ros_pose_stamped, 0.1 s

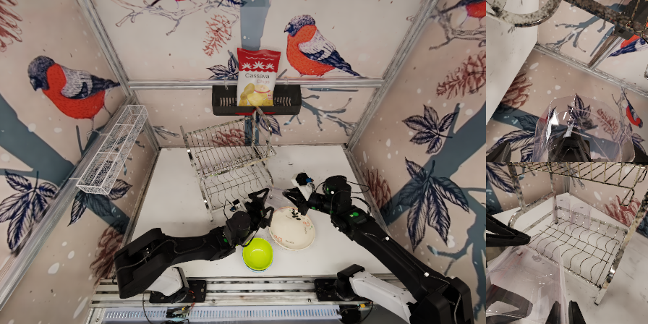R 279 -99 242, 52 78 -35, 83 -56 -1, 6. L 261 -32 222, 77 -64 -7, 30 25 92, 90. Camera -111 62 898, 64 0 -77, -1 -100 -1
right_pose: {position: {x: 0.2788, y: -0.0990, z: 0.2421}, orientation: {x: -0.728, y: -0.382, z: -0.500, w: 0.271}}
right_gripper: {position: 0.0055}
left_pose: {position: {x: 0.2612, y: -0.0324, z: 0.2223}, orientation: {x: 0.590, y: 0.435, z: 0.163, w: 0.661}}
left_gripper: {position: 0.0896}

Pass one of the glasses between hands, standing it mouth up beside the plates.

right_pose: {position: {x: 0.2533, y: -0.1277, z: 0.2714}, orientation: {x: -0.723, y: -0.369, z: -0.498, w: 0.305}}
right_gripper: {position: 0.0000}
left_pose: {position: {x: 0.2594, y: -0.0304, z: 0.1951}, orientation: {x: 0.626, y: 0.437, z: 0.170, w: 0.623}}
left_gripper: {position: 0.0904}
